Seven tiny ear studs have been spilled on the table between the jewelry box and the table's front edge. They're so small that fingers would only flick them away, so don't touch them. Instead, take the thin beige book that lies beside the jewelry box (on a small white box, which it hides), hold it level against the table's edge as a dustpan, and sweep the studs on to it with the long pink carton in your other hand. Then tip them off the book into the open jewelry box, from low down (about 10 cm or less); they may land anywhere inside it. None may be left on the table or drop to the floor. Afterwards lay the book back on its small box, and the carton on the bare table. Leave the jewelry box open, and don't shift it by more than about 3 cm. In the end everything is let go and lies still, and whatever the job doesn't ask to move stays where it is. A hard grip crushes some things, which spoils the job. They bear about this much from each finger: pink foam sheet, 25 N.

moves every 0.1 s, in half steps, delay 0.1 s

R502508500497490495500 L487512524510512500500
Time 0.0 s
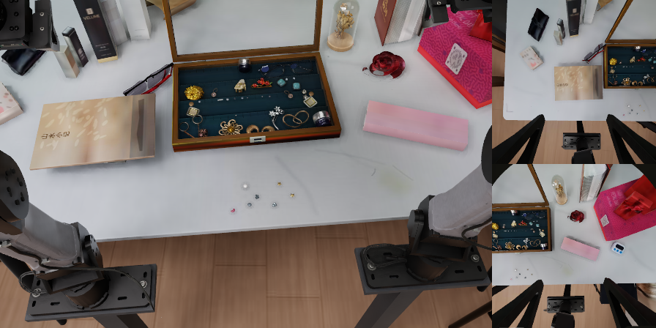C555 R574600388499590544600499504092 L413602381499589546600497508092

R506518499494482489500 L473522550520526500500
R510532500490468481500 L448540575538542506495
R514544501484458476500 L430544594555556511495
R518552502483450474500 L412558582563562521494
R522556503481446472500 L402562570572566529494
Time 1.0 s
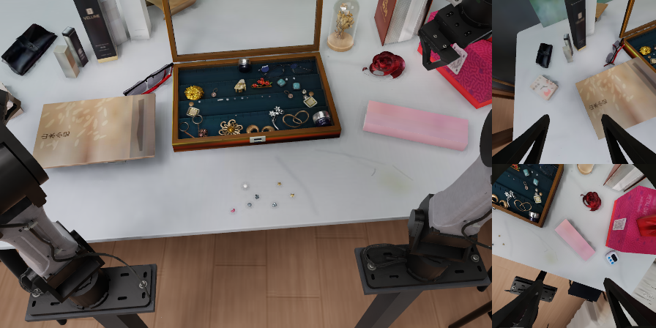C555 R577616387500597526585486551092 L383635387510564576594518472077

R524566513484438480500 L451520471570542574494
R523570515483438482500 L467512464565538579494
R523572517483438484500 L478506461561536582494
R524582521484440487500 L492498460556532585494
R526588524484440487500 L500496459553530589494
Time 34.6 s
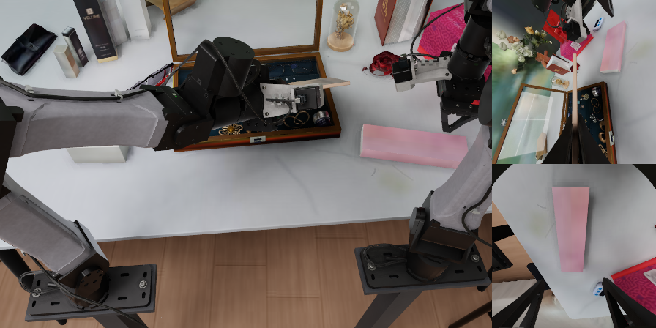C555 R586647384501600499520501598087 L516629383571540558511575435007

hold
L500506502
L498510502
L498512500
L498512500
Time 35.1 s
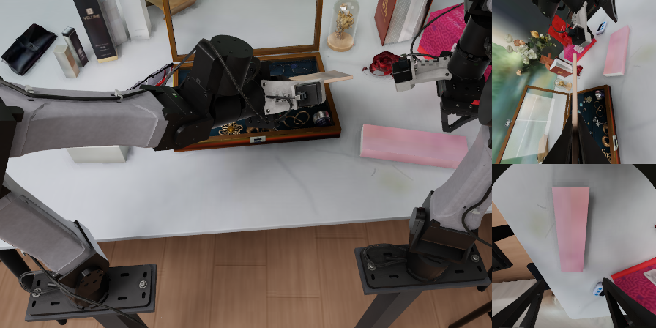C555 R586647384501600499520501598087 L517627384572537559513576436007

L498512500
L498512500
L498512500
L498512500
L498512500
L498512500
L484510490515498507494
L467508481531494508494
L447502469551494509494
L432476463569496504494
L423450488577502493494
L420434512577508485494
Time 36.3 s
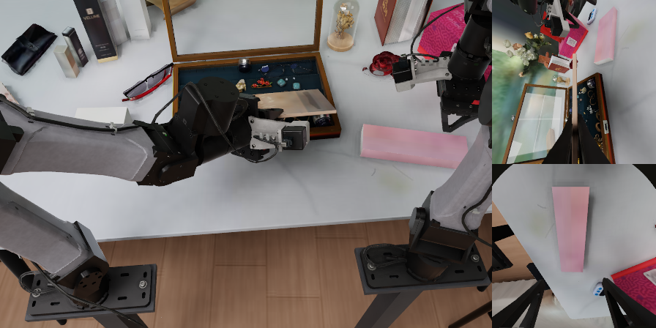C555 R586647384501600499520501598087 L509637377570534563504586449007

L408434548569510484494
L393442572562510486494
L381452571555512493494
L380468559549516500494
L376492527539522510494
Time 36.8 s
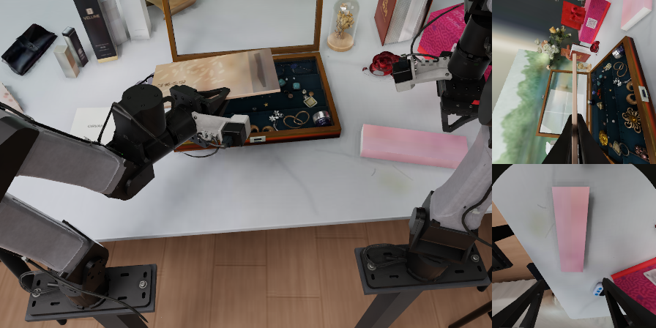C555 R586647384501600499520501598087 L484635392567512573510596475007

L376506507534524515494
L376526476525528519494
L380542457516530522494
L389558424507532518494
L400568402501534515494
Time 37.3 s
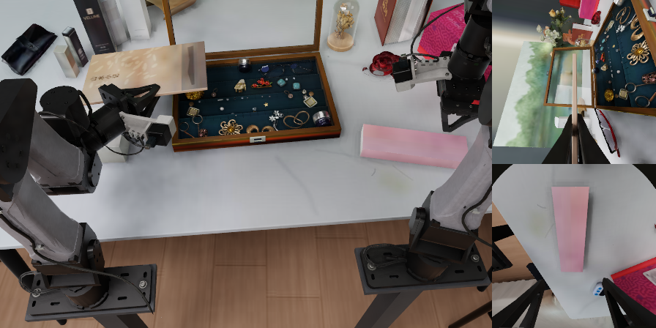C555 R586647384501600499520501598087 L450641398564510576504599484007

L419560387505532507494
L432548386510528502494
L458548399511524496494
L477546416511520494494
L508556434503520486494
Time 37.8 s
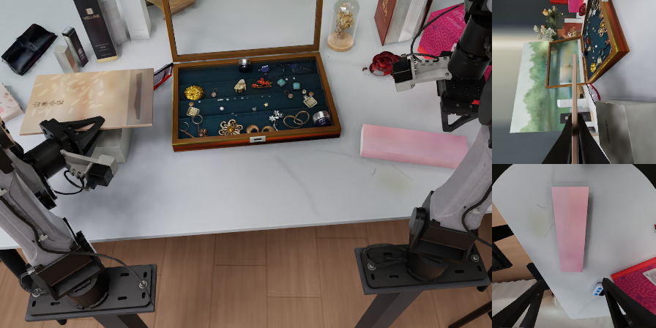C555 R586647384501600499520500598087 L426649385563510577495600491007

L525556446499520484494
L534550456497520483494
L535542460493518482494
L527528467497514485494
L522522472499512487494
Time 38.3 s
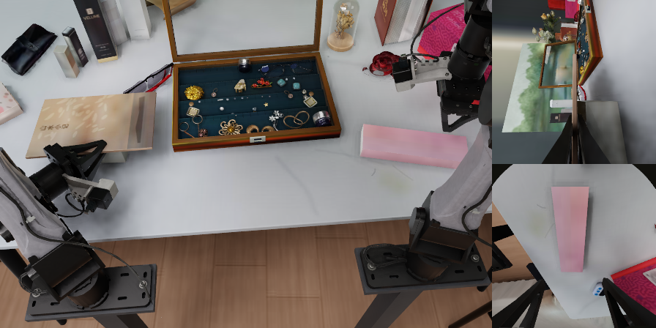C555 R586647384501600499520501598087 L426660381566509575498599489007

L515516479498508489494
L507516487496504491494
L507512485492504488494
L507510485491504486494
L510510484489504483494
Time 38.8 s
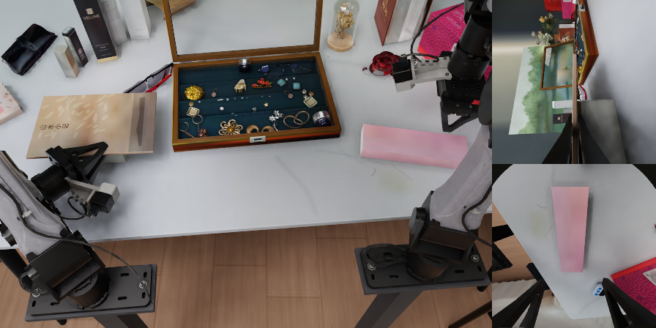C555 R586647384501600499520501598087 L425661382565509575493600494007

L510510482489504483494
L512510480489506483494
L512510482489506483494
L512510482489506483494
L512510482489506483494
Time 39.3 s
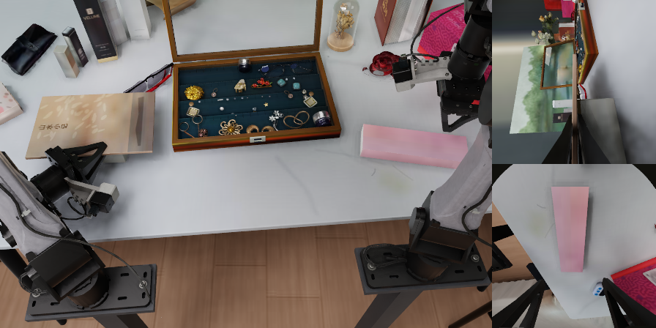C555 R586647384501600499520501598087 L425661382565508575494600495007

L511508486489504485494
L511508488490504488494
L510508492490502490494
L508508491491502492494
L505508495491500492494
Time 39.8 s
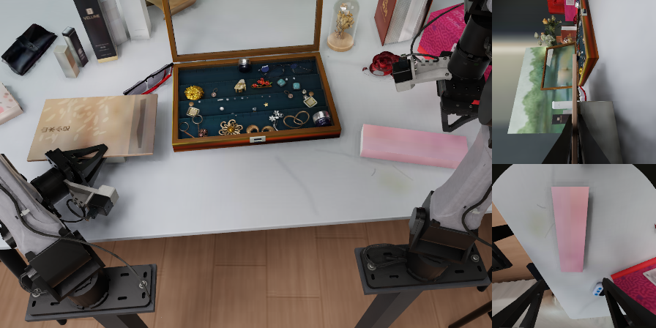C555 R586647384501600499520501598087 L426662380567507574497600494007

L503506496493500494494
L502504498495498497494
L500504500495498497494
L500504500495498497494
hold
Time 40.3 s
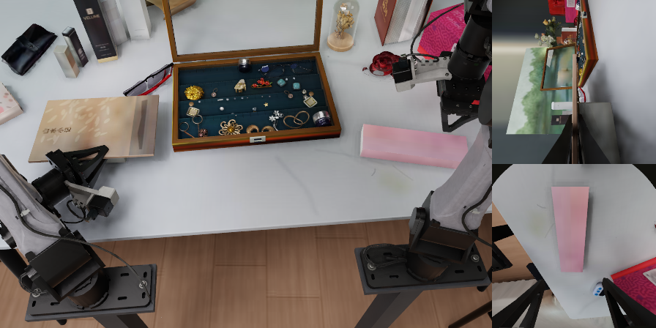C555 R586647384501600499520501598087 L426662380568507573498600493007

hold
hold
hold
hold
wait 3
L500502502498498500540
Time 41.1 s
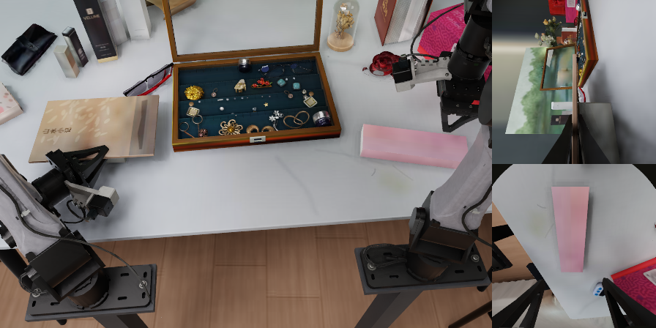C555 R586647384501600499520501598087 L426662380568507573498600493007

L500500502500498500540
L491494504507498506527
L482490509514496513500
L460488506515488515500
L440488504515478515500
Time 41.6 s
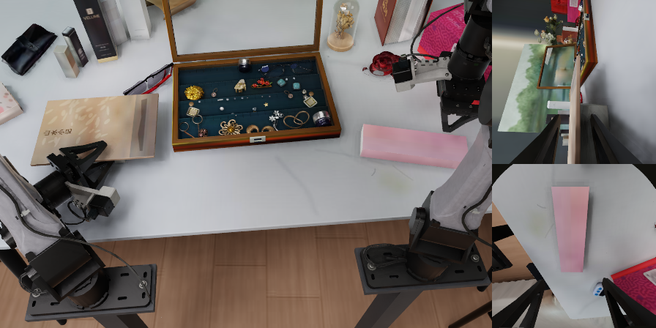C555 R586647384501600499520501598087 L426663379567507574503599488045

L415488497515466517500
L404488492515462517500
L395488484512458519500
L394488478512458519500
L396488470510458519500
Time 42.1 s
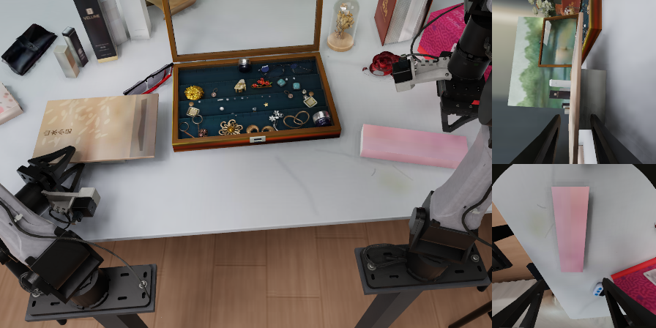C555 R586647384501600499520501598087 L409663377546507588506599489045

L399488465510458520500
L405490458505458515500
L410490453504458511500
L416482452501460504500
L422472453498462500500
